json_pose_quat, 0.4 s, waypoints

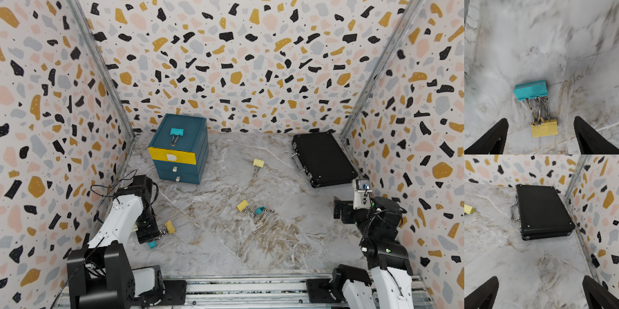R 233 -347 210, 88 -14 -46, -7 -98 16, 89. L 182 352 75, 1 13 -99, 89 44 6, 71. Camera -147 76 874, 66 -3 -75, -1 -100 3
{"right": {"position": [0.233, -0.347, 0.210], "rotation": [0.088, 0.855, 0.013, 0.510], "gripper": 0.089}, "left": {"position": [0.182, 0.352, 0.075], "rotation": [0.031, -0.524, -0.849, -0.056], "gripper": 0.071}}

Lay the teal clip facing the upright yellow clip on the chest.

{"right": {"position": [0.233, -0.346, 0.210], "rotation": [0.087, 0.855, 0.013, 0.510]}, "left": {"position": [0.177, 0.353, 0.057], "rotation": [0.044, -0.528, -0.847, -0.047]}}
